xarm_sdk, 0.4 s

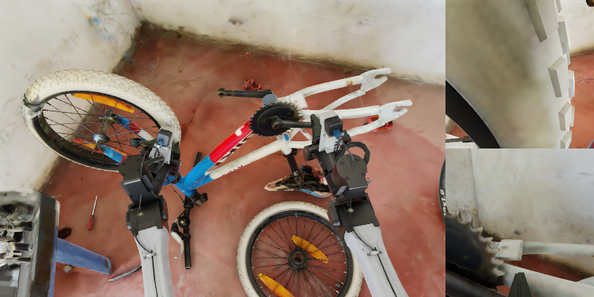R 485 -73 455, 94 32 14, 32 -95 0, 0. L 457 297 410, 98 -11 -16, -15 -93 -32, 41. Camera -8 1 1117, 52 18 -84, 10 -98 -15
right.set_servo_cartesian([485.3, -73.0, 455.1, 1.2, -81.9, -162.4])
right.set_gripper_position(0)
left.set_servo_cartesian([457.1, 297.3, 410.4, -116.0, -68.8, -71.7])
left.set_gripper_position(381)

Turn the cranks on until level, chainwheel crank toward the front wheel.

right.set_servo_cartesian([485.1, -74.0, 432.3, 2.9, -85.0, -164.5])
left.set_servo_cartesian([449.3, 293.0, 415.4, -111.3, -67.2, -77.5])
left.set_gripper_position(347)
